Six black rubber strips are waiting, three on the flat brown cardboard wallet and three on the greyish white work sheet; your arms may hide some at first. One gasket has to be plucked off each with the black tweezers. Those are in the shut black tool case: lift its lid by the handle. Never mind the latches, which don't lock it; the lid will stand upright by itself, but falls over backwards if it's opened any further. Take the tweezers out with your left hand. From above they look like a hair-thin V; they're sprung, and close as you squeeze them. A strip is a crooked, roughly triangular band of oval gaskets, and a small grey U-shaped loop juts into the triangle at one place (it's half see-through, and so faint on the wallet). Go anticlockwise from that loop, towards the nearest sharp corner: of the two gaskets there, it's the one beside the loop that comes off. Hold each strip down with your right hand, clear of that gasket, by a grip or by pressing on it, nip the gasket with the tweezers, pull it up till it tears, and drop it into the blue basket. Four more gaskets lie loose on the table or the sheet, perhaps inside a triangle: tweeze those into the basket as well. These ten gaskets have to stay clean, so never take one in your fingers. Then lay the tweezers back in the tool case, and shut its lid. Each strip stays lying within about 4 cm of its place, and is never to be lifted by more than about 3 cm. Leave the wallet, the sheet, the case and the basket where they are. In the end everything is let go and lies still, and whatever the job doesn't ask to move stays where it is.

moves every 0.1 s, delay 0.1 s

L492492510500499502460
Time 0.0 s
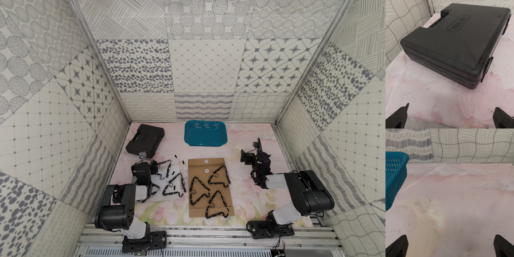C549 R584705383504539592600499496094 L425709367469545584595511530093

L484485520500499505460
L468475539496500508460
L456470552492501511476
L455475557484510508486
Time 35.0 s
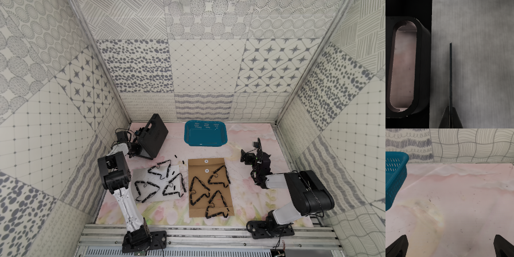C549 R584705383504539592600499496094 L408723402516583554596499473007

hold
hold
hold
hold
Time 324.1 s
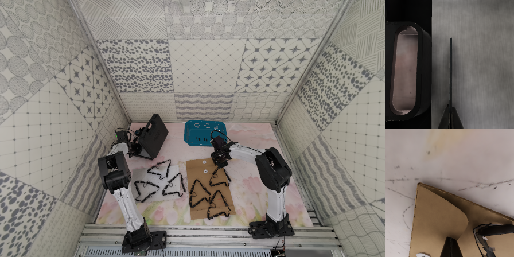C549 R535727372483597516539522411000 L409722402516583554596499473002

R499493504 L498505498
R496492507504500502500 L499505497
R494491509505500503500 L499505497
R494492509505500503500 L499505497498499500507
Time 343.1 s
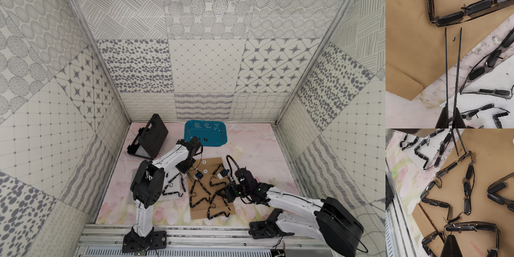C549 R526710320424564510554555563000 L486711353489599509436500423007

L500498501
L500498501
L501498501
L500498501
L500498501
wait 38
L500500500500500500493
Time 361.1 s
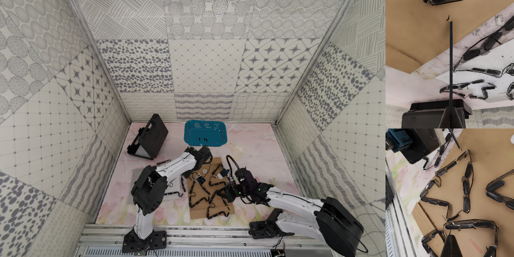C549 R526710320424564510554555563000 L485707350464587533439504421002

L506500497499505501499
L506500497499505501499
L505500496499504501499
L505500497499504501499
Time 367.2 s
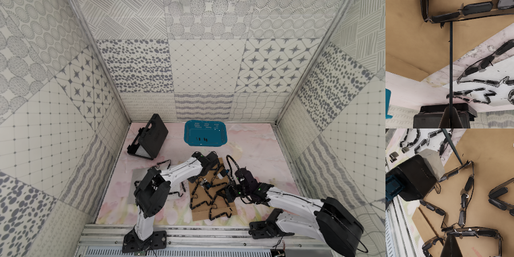C549 R526710320424564510554555563000 L493707345467587536435507425002

L499498501
hold
hold
hold
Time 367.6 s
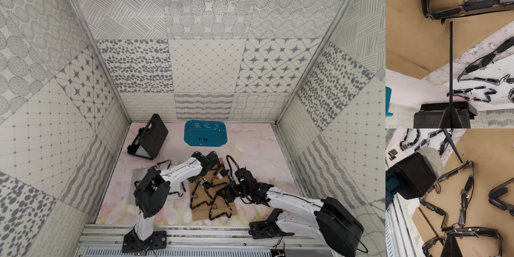C549 R526710320424564510554555563000 L493706345467587537435508425002

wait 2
L501500499
L502500498500499499499
L503500498500498498499
L504500497501497498499
L504500497501497498499
L503500497501496498499
L502501498501496498499
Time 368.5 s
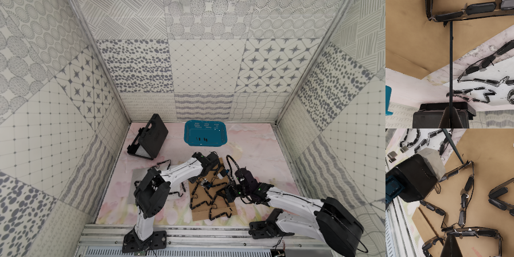C549 R526710320424564510554555563000 L494706345468587537436509423002

L501501499500497499499
L501502499
L501502499
L501502499
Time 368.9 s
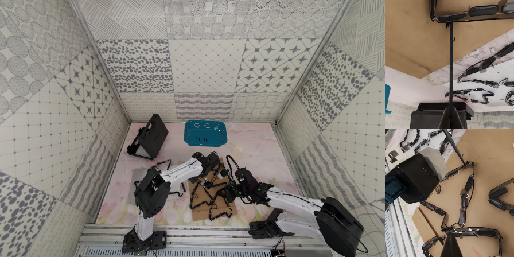C549 R526710320424564510554555563000 L494706345467587537438510422002

L501502499
L501502499
L501502499
L501502499
L501502499
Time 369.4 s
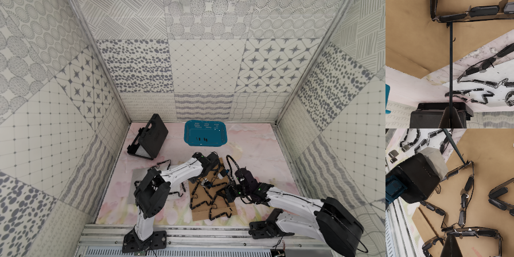C549 R526710320424564510554555563000 L494706345467587537439511422002

L501502499
L501502499
L501502499
L501502500
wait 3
L500502500
hold
L500502500
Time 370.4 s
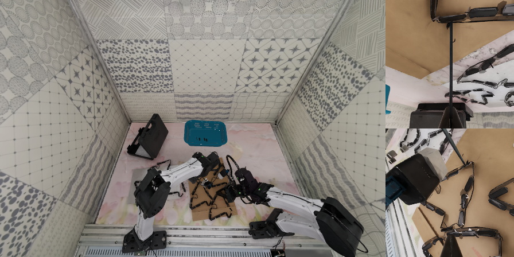C549 R526710320424564510554555563000 L494706344468587537439511422002

L500502499500499500499
L499502499
L499502500
L499502499500498500499
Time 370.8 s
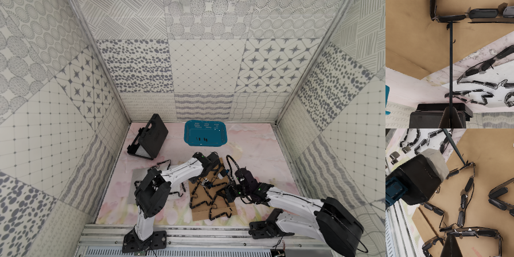C549 R526710320424564510554555563000 L494707344468587537439510421002

L499503499
L499503499
L500502500
hold
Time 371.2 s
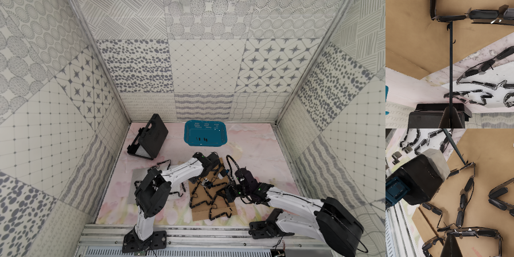C549 R526710320424564510554555563000 L494707344467587537440511421002

hold
hold
hold
L499501500
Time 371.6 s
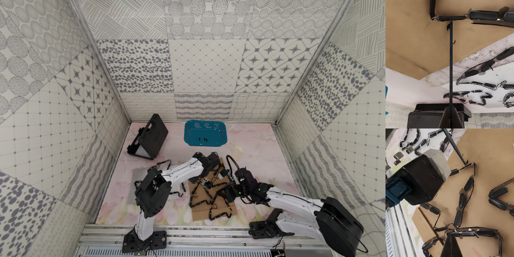C549 R526710320424564510554555563000 L494707344467587536440511420002

L498501501
L497501502
L496501502500499500499
L496501502
L495501503500498500499
L494501503
L494501504
L495500503
L496499503
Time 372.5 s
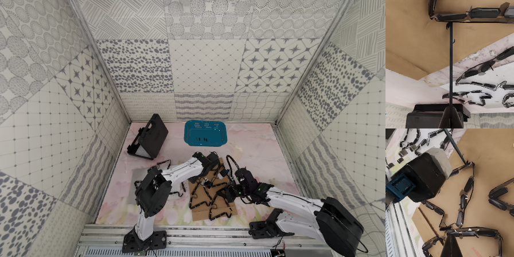C549 R526710320424564510554555563000 L494708345466587535441510420002

L497499502
L497499502
L497499502
L497499502
L498499502
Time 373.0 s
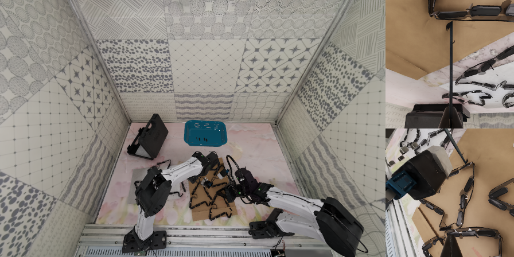C549 R526710320424564510554555563000 L493708345466587535442510419002

hold
hold
hold
hold
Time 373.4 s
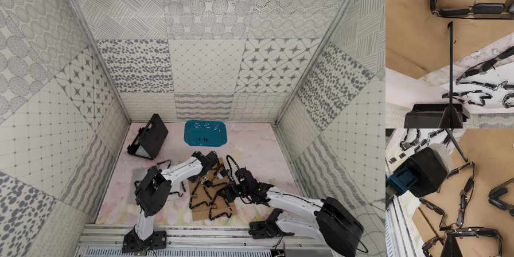C549 R526710320424564510554555563000 L493708346466587535442510419002

L498499500
L497499501
L495498502500499500499
L494498503
L493498504
L492498504500499501499
L494498503
L495498502
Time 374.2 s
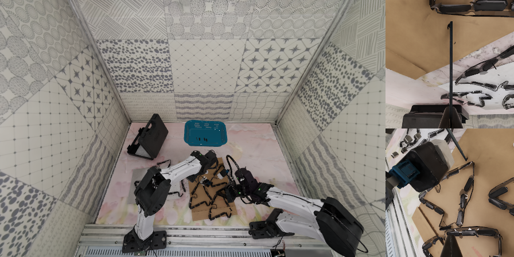C549 R526710320424564510554555563000 L492708346466588534443510418002

L496497502
L496497501
L496497501
L497497501
L497497501
L497497501
L498497501
L498498500
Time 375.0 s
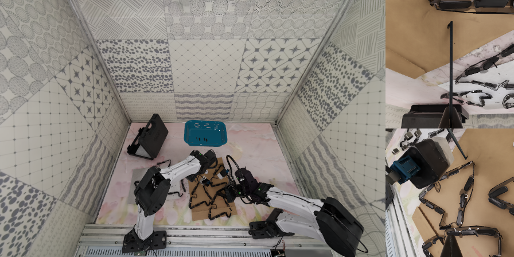C549 R526710320424564510554555563000 L491708347466588534443510418002

L499498500
hold
hold
hold
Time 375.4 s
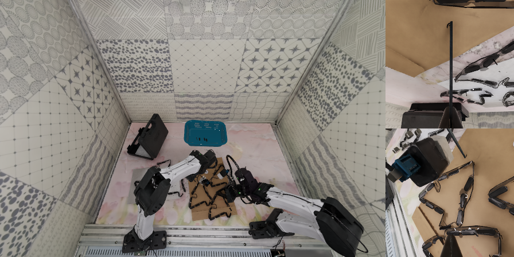C549 R526710320424564510554555563000 L490708347465587534443509418002

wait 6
L500499500500499499499
L499500501500498499499
L498500502
L497500503500497499499
L496500503500496499499
L496500503501496499499
L498500502501497499499
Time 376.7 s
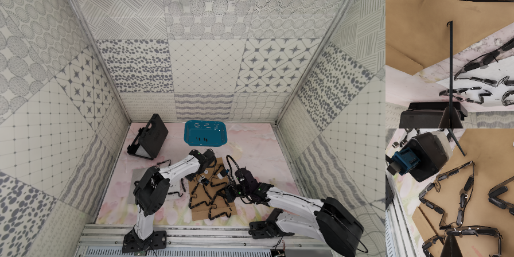C549 R526710320424564510554555563000 L489708348464587534445509417002

hold
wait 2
L501500500
L502500500
L502500500
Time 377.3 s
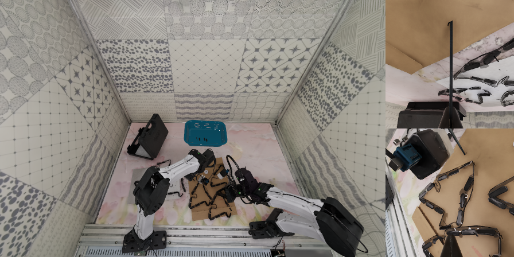C549 R526710320424564510554555563000 L489708348464587534446510416002

L502501500
hold
L501501500
L500501501
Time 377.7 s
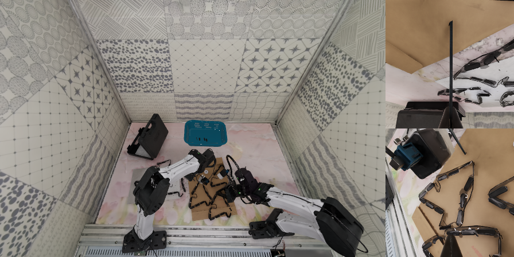C549 R526710320424564510554555563000 L489708348464587534447511416002

L498501502499499500499
L497502503
L496502503
L497502503
L499502502
hold
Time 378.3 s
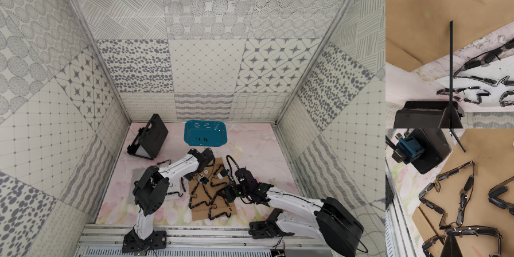C549 R526710320424564510554555563000 L488708349464587533448511415002

hold
hold
hold
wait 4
L500501501
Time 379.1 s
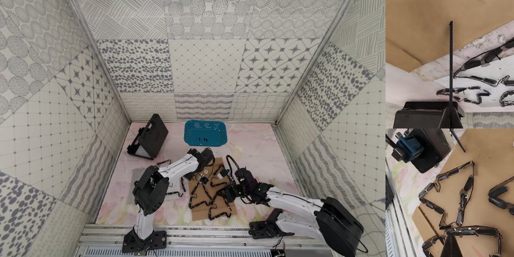C549 R526710320424564510554555563000 L488708349464587533448510415002

L498501502499501501499
L497501503
L496501503
L496502502
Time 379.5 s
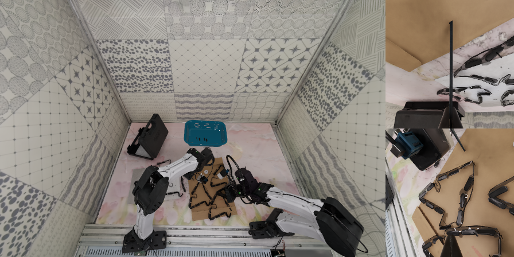C549 R526710320424564510554555563000 L487707349464587533447510416002

L496502502
L496502501499500501499
L495502501
L495502501
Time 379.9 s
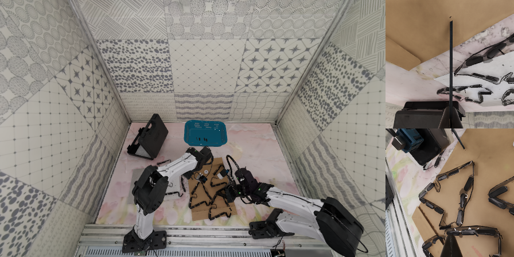C549 R526710320424564510554555563000 L486708350464588532447509416002

L494502502
L495501501
L495501501
L496501500
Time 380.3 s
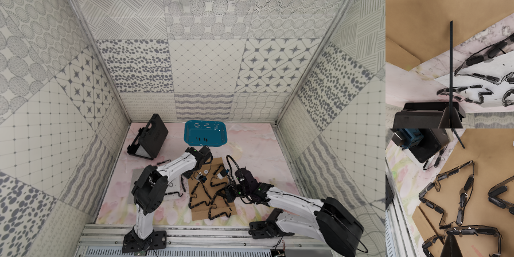C549 R526710320424564510554555563000 L486708350464588532447509416002

L496501500
L496501500
L496501500
L496501500
L496501500
L497501500
L497501499
L497501499
L497501499
L498501499
L497501499
L498500499
L498500499
L498500499
L498500499
L498500499
hold
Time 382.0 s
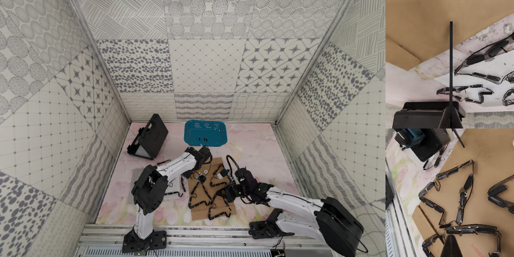C549 R526710320424564510554555563000 L485708351464587532447509416002

hold
hold
hold
hold
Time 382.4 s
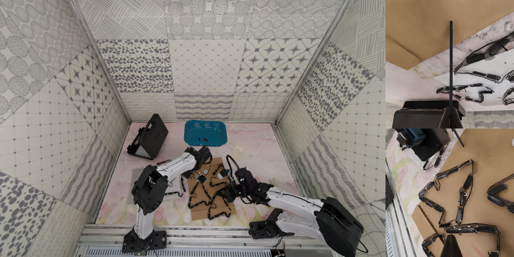C549 R526710320424564510554555563000 L484708351463587532447509416002

hold
L499500499
L498500500499499500500
L497500501
L495500501499498500499
L494500502
L494500502
L494500503499498500499
L495500503
L496500502
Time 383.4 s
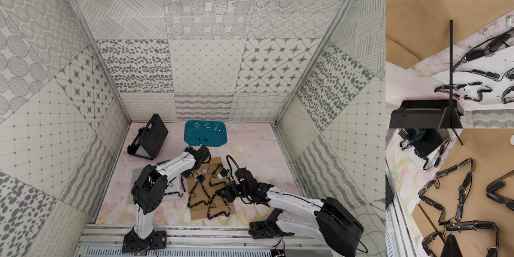C549 R526710320424564510554555563000 L483708351462587531449508415002

L498500502
hold
hold
hold
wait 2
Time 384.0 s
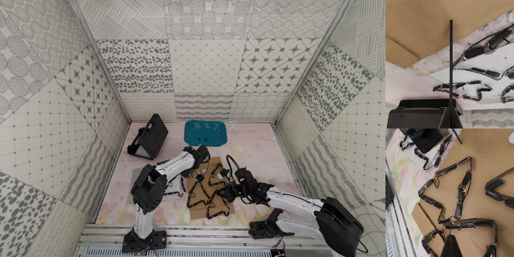C549 R526710320424564510554555563000 L482708352461587531449508414002

hold
L502500501
L502500500
L502500500
R498503502497503499500 L502500500
R496506505495506498500 L502500500
